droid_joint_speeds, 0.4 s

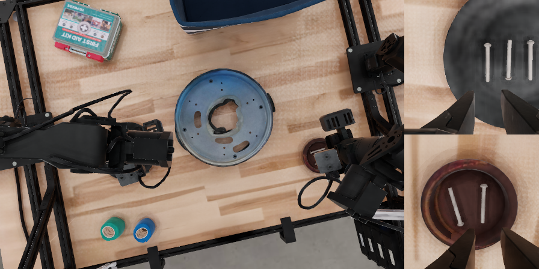R joints 45 92 59 -56 0 40, -190 -270 83, -1 0 -100, 100 9 -1, 16. L joints -16 94 62 -57 0 69, -75 189 88, 0 -2 -100, -10 99 -2, 16. Camera -112 29 701, 4 -1 -100, -21 -98 0

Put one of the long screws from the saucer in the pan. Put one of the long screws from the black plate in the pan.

[0.00, 0.13, -0.19, 0.33, 0.00, 0.03, 0.81, -0.03, 0.11, -0.23, 0.33, 0.00, -0.05, 0.80]
